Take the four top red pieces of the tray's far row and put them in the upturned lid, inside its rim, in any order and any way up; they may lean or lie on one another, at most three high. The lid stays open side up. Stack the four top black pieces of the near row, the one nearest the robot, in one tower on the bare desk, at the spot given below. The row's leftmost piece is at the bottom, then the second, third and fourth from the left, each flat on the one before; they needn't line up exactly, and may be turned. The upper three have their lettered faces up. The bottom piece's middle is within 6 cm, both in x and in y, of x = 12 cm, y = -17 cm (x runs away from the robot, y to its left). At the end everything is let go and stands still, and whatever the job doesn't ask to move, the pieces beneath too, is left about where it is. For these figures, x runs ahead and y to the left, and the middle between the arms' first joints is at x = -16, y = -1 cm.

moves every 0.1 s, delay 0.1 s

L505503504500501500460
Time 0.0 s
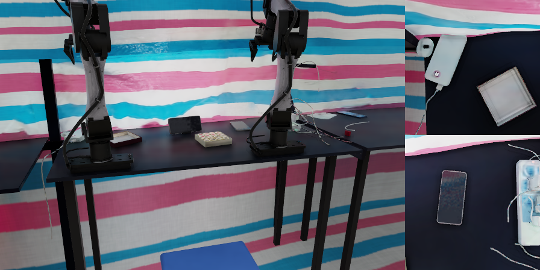C517 R567518580488587548597500524092 L395520535490588546597498525092

L510507507500503500460
L521510515500506500460
L529511519500507500478
L521507513501504500490
L522508512500503500500
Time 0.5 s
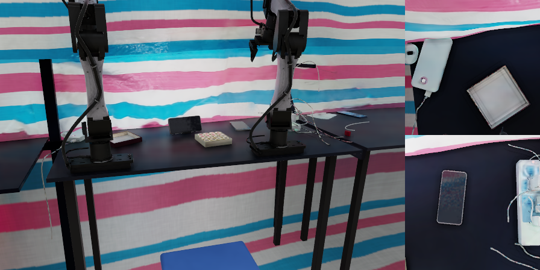C517 R567518580488587548597500524092 L403524540495589546599498515031

L527509514500504500500
L534510517500506500500
L536511516500505500500
L536512515500505500500
L537513513499505500500
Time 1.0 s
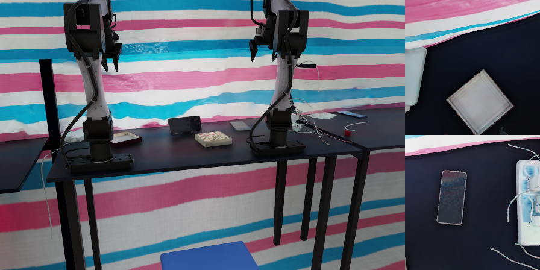C517 R567518580488587548597500524092 L416528546500589546600499503031

L538513511499505500500
L539513509499505500500
L539512508500504500500
L539511506500504500500
L539512504500504500500
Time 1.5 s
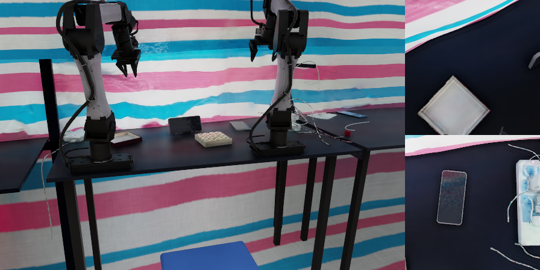C517 R567518580488587548597500524092 L433533549505589544599499490031

L539512503500504500500
L539512500500504500500
L539512498500504500500
L540512497500504500500
L540512495500504501500
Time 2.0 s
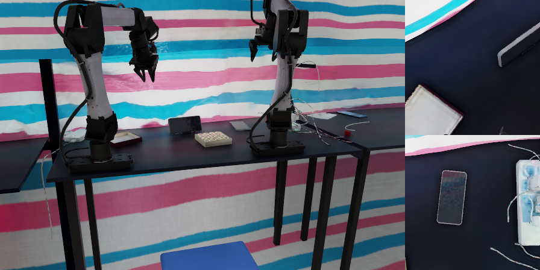C517 R567518580488587548597500524092 L451538549510590543598500478031

L539513494500504501500
L538513493500503501500
L538513491500503500500
L537513489500503500500
L534512488500503500500
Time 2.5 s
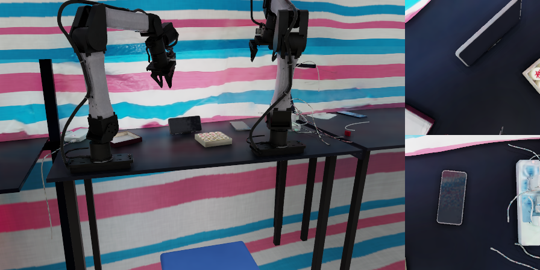C517 R567518580488587548597500524092 L468544545514590541594500467031

L522508493
L518508495501500500500
L516507495501500500500
L517508493
L515508494501500501500
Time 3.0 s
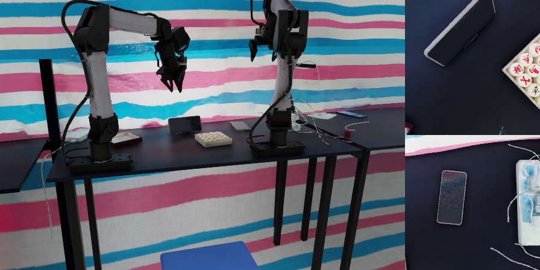C517 R567518580488587548597500524092 L478547541516590540592500462031

L511505497
L508505498
L507505499501499500500
L508506498
L508507498
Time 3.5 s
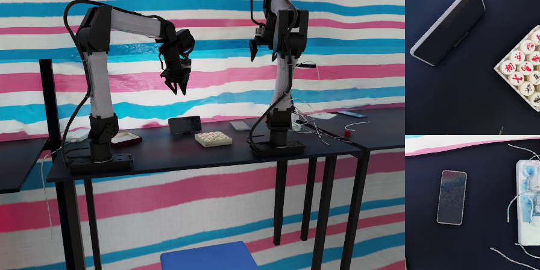C517 R567518580488587548597500524092 L481549539516590540592501460031

L507506498501500500500
L505506500
L503506500
L503504500
L502502500
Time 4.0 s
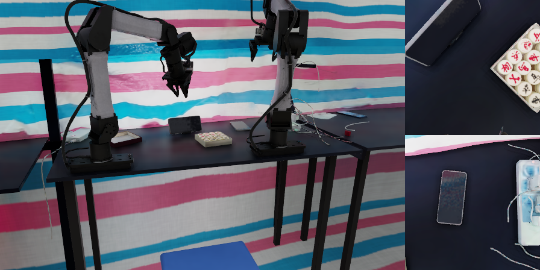C517 R567518580488587548597500524092 L483552539516590539591501459031

L503500501
L503500501
L503500501
L502500501
hold
hold
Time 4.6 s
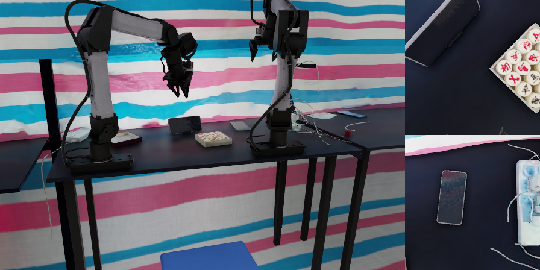C517 R567518580488587548597500524092 L483552539516590540591501459031

hold
hold
hold
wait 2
L503505502
L506510503
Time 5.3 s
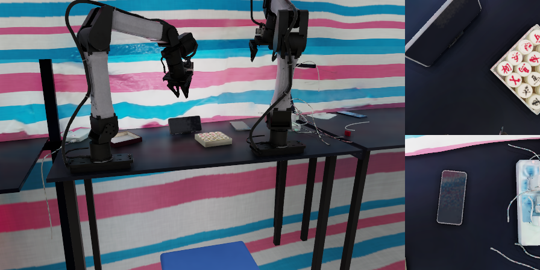C517 R567518580488587548597500524092 L484552539516590541592501460031

L511521505500499500500
L514529505
L515533506501499500500
L515534506
L514533506501498501500
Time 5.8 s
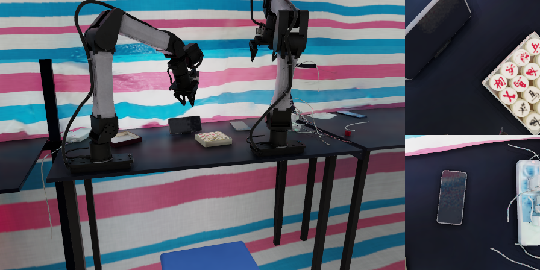C517 R567518580488587548597500524092 L490562542518589542592501460031

L513532505
L508522503
L506518503501499500500
L507515504
L506516502
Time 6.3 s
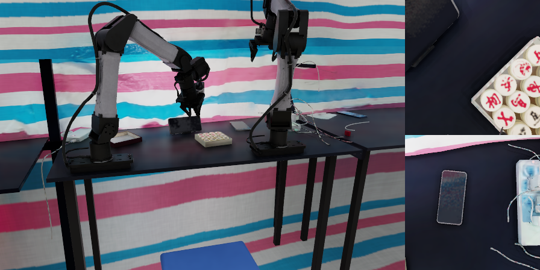C517 R567518580488587548597500524092 L495573544518588544592501461031

L505517501
L503510501
L502508501
L501507501
L502509501
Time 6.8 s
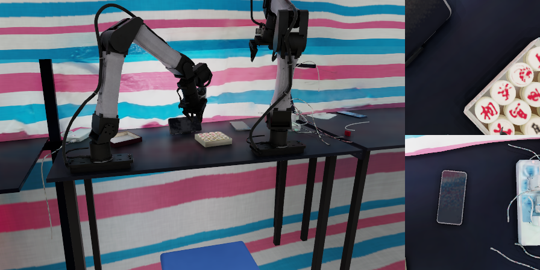C517 R567518580488587548597500524092 L497578545517588544592501462031

L501510501
L501508500
L500506500
L500506500
L500504500
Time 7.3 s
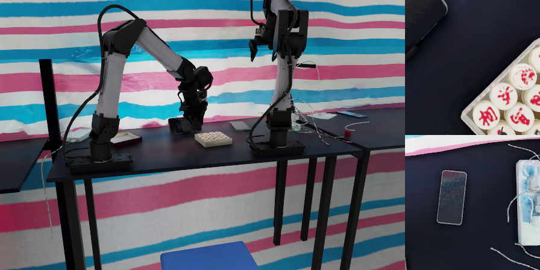C517 R567518580488587548597500524092 L498581545517588544592501462031

L499503500
hold
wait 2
L504507501501500499500
L509512501502500498500
L509517500
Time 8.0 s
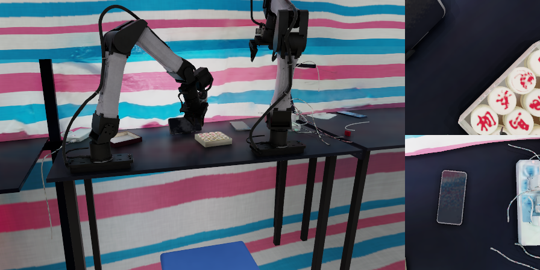C517 R567518580488587548597500524092 L499583545519587546592500462031

L507516499500501500500
L504510500
L502508500
L502507499
L501508499
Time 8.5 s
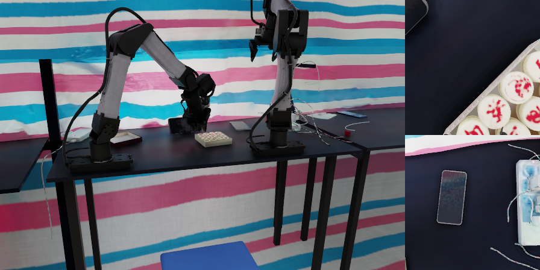C517 R567518580488587548597500524092 L502588545520586546592500461031

L500508499499501502500
L499507499
L499506499
L500504499499500502500
L500504500
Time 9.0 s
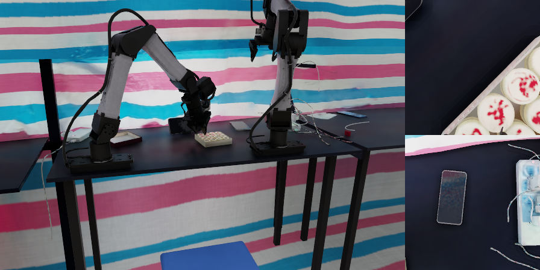C517 R567518580488587548597500524092 L502591545519587545592501461031

L500503500
hold
hold
hold
hold
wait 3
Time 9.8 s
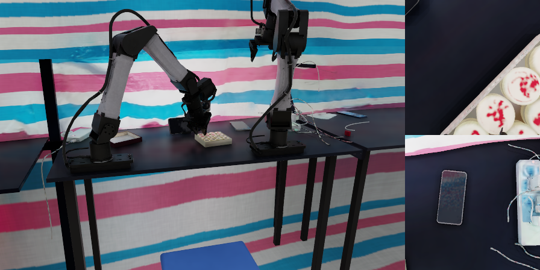C517 R567518580488587548597500524092 L502592545518587545592501461031

hold
hold
L500499501500500500487
L500499501500500500487
L501498501500500499494
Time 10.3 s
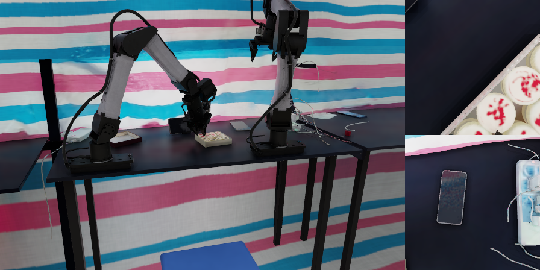C517 R567518580488587548597500524092 L502592545517588545592502461024

L501498501500500499495
L501499501500500499495
L502491501501500498505
L503484502503500496500
L504474503504500494500
L506465504506500492500
L507456505508500490500
L507450506508500488500
L496457506507497491500
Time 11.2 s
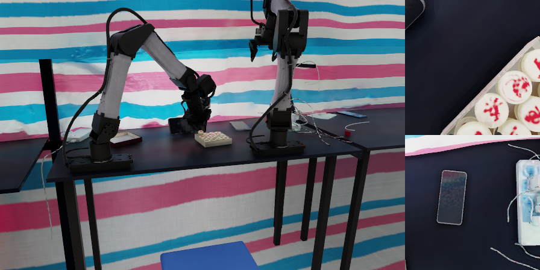C517 R567518580488587548597500524092 L502587545520586547592500461024

L484465507505493494500
L470474507503489496500
L457480509502485497500
L459485508502486498500
L458488506502486499500
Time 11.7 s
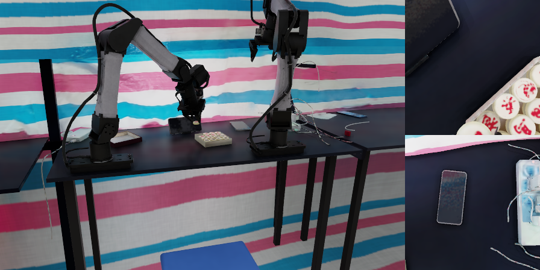C517 R567518580488587548597500524092 L495579547519584551595497469024

L456489504501485499500
L454490503501484499500
L453489502502483498500
L452490500502483498500
L453492499502484499500
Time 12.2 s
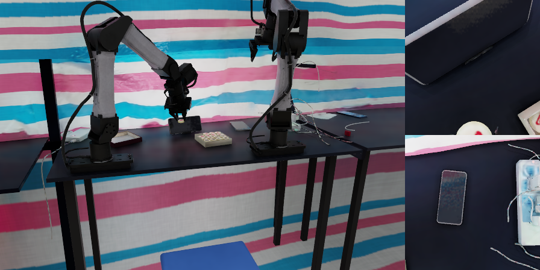C517 R567518580488587548597500524092 L479578548508585552599498488024

L453493499502484499500
L452494497502483499500
L453495496502484499500
L453495496502483499500
L452496494502483499500
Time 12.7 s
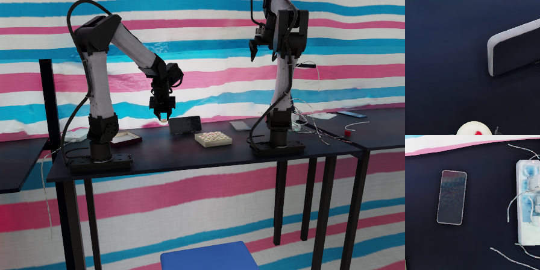C517 R567518580488587548597500524092 L461577547497586551600499508024

L455497494502484500500
L455498492501484500500
L454499491501483500500
L456500491501484500500
L457501490502484500500
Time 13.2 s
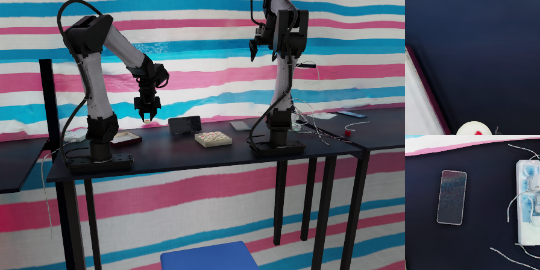C517 R567518580488587548597500524092 L444578545485587547596501529024

L456502488502483500500
L460502487501485500500
L460503486501484500500
L460505486501484500500
L463506485501485501500
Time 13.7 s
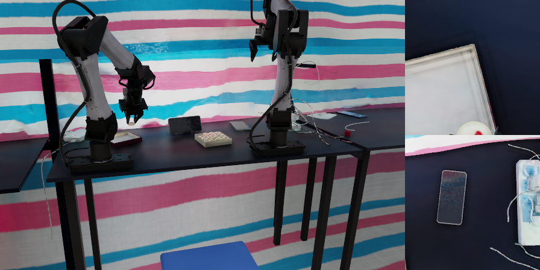C517 R567518580488587548597500524092 L429580542476588542588501548024

L469507486501487501500
L474507488501489501500
L478506489502491500500
L481504491502492500500
L488501495503495500500
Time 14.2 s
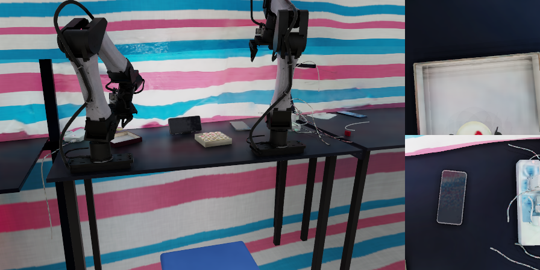C517 R567518580488587548597500524092 L418583537469589535579504561024

L491503497504496500500
L493505497504497500500
L492507495503496500500
L492506495502496500500
L493505496502497500500
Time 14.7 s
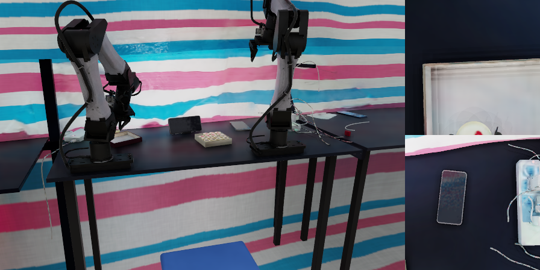C517 R567518580488587548597500524092 L416585536468588535577503564024

L494506497502498501500
L495507497
L495506496
L495505495
L495503496
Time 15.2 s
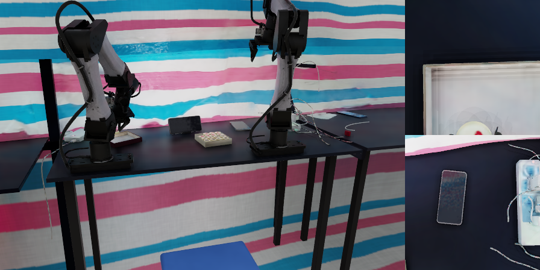C517 R567518580488587548597500524092 L416587536468588535576502564024

L495503497
L496502497
L496502497
L496501497
L497500499
L498498500
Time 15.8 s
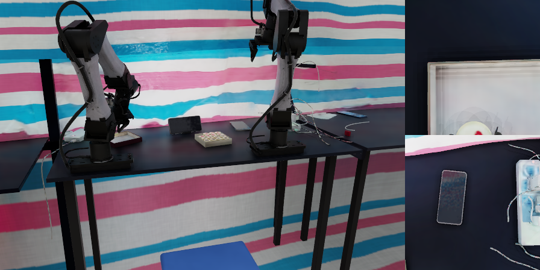C517 R567518580488587548597500524092 L415588535467588534576503565024

L499498501
L500498501
hold
hold
hold
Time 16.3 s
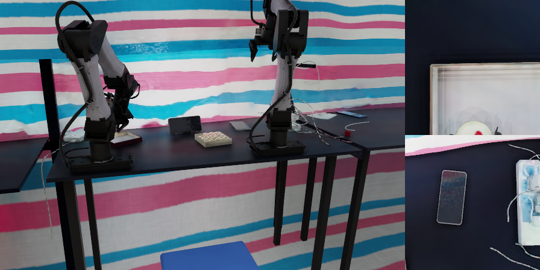C517 R567518580488587548597500524092 L414588535466587535576503565024

hold
L499504504501499499500
L498508507
L499509505500499500500
L499513502
L499513501498499500500
L499513502
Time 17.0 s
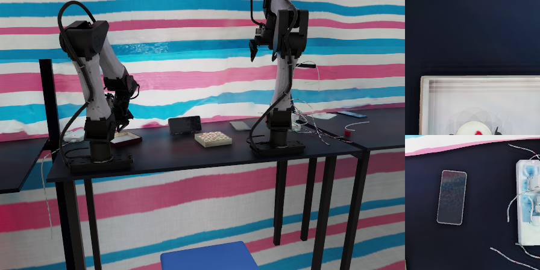C517 R567518580488587548597500524092 L414589538466586539575499567024

L498513499497499500500
L498513499496499500500
L499512497496499500500
L500511497496499500500
L500509497496500500500
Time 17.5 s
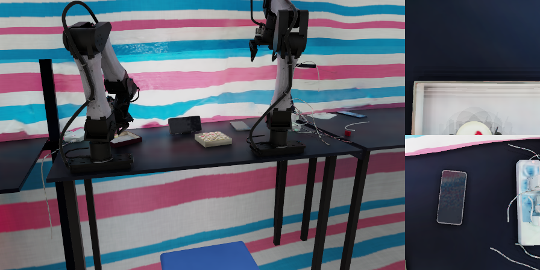C517 R567518580488587547597500524092 L413592539466586538574500567024

L500508497496500500500
L500507498497500500500
L500506498
L500506498
L500505498
L500505498
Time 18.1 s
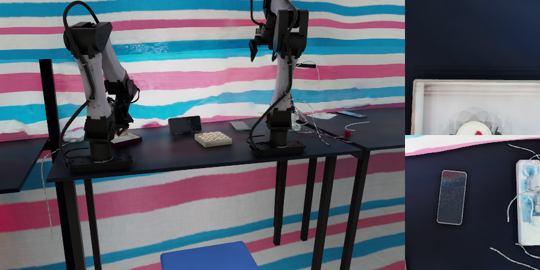C517 R567518580488587547597500524092 L413593539466587536574501568024

L500504499
L500503499
hold
hold
hold
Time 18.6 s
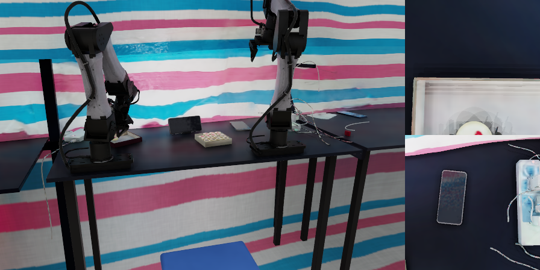C517 R567518580488587547597500524092 L413594538466587535574502568024

L501500500500500500514
L501500500500500500508
hold
hold
hold
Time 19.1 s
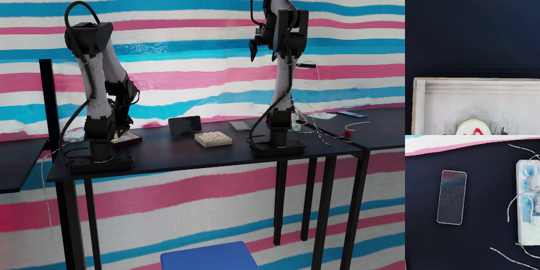C517 R567518580488587547597500524092 L413594538466587534574502568032

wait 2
L501493504503500499500
L501485506506500499500
L502475510511500498500
L502466513515500498500
L508464511511503498500
L514466508506505499500
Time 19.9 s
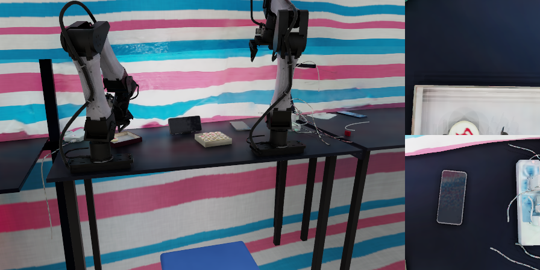C517 R567518580488587547597500524092 L413588540467584542573495568032

L527469511503509499500
L538467518504513499500
L536471517504512499500
L537477514503512499500
L540482512502513500500
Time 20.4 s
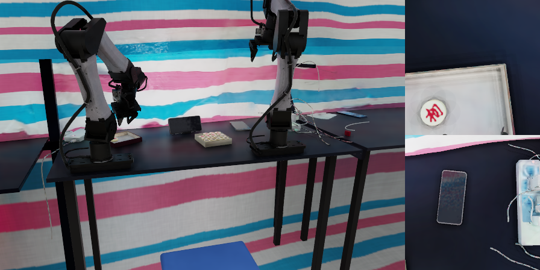C517 R567518580488587547597500524092 L424580542473584546582495557032

L545484511501514500500
L533486509501510500500
L533486509502509500500
L538488509501511501500
L546488509501513501500
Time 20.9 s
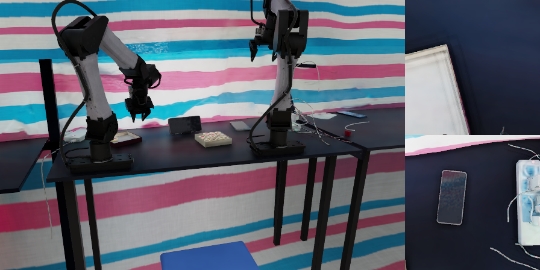C517 R567518580488587547597500524092 L439578544481585549590496543032

L534488508502510500500
L534489508502509500500
L538489508501511500500
L546490508501513501500
L535490506501510501500
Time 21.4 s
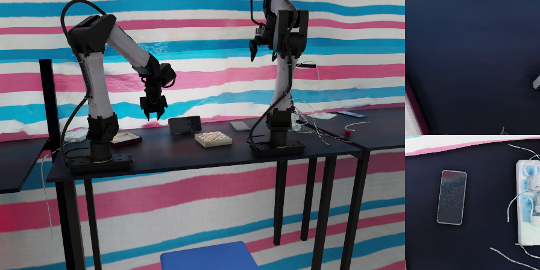C517 R567518580488587547597500524092 L454577546488586550596497528032

L536491505501511501500
L540491506500512501500
L547492506500514501500
L537492505500512500500
L537494503500512500500
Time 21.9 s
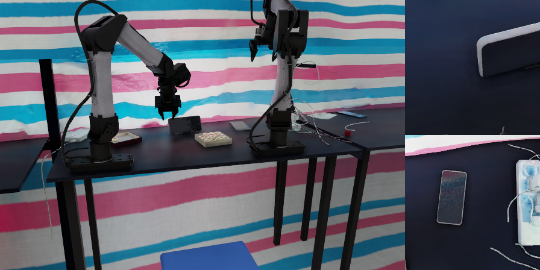C517 R567518580488587547597500524092 L468577548493586550599499515032

L542494502500514500500
L550495502499516501500
L540495501499513500500
L540496500499513500500
L542497499500514500500
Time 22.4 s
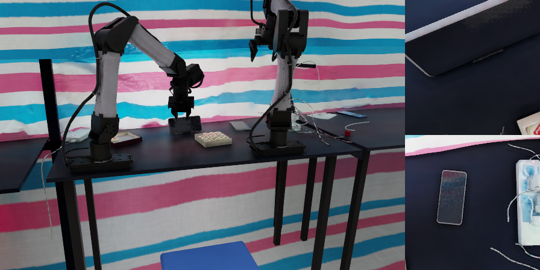C517 R567518580488587547597500524092 L482577549499587550600500501032

L546498498499515501500
L534497498499512500500
L530497498500510500500
L528497497500510500500
L529498497500510500500
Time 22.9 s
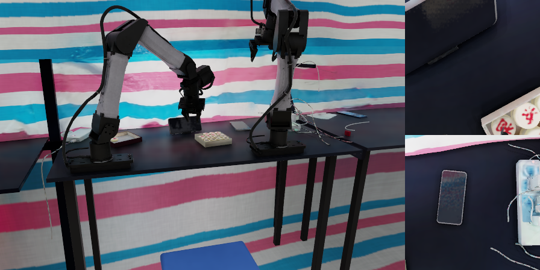C517 R567518580488587547597500524092 L494579548504587549599502488032

L526498497500509500500
L521496498500507499500
L518497498500506499500
L517498499500506499500
L517499499500506499500
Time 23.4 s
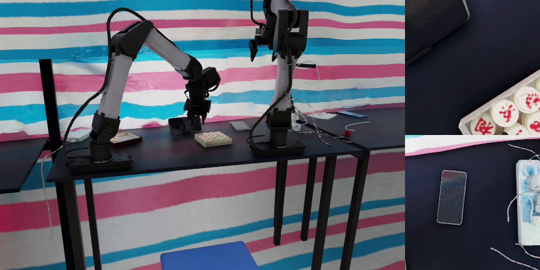C517 R567518580488587547597500524092 L499581547506588547598503482032

L517500499500506498500
L517498499501505498500
L514498499501504498500
L513499499501504498500
L511498500501503498500
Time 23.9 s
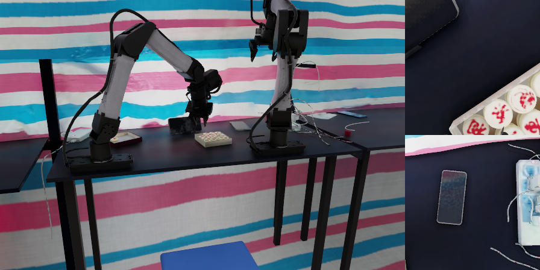C517 R567518580488587547597500524092 L501583547507588547598503480032

L509498499500503499500
L508498498500503499500
L508498498500503499500
L508498498500503499500
L508498498500503499500
L508498499500503499500
L507497500
